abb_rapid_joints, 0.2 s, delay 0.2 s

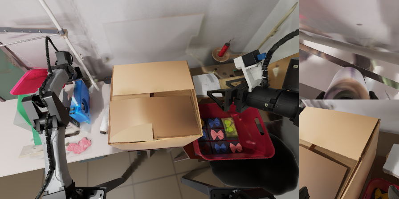R joints 7 71 72 -42 -26 -6, 335 -191 488, 62 53 -59, 51 -83 -21, 93. L joints 14 163 142 -35 -13 -8, 626 504 164, 47 35 -81, 46 -88 -11, 49. Camera 112 31 850, 45 0 -89, 0 -100 0
T_ROB_R: MoveAbsJ [7.2,71.0,72.0,-42.0,-26.4,-6.2], vmax, fine, tool0;
T_ROB_R: g_MoveTo 93.0;
T_ROB_L: MoveAbsJ [13.8,163.4,141.6,-34.6,-13.2,-7.6], vmax, fine, tool0;
T_ROB_L: g_MoveTo 48.6;

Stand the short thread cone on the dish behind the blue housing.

T_ROB_L: MoveAbsJ [13.8,163.2,141.0,-34.7,-12.9,-7.3], vmax, fine, tool0;
T_ROB_L: g_MoveTo 6.0;
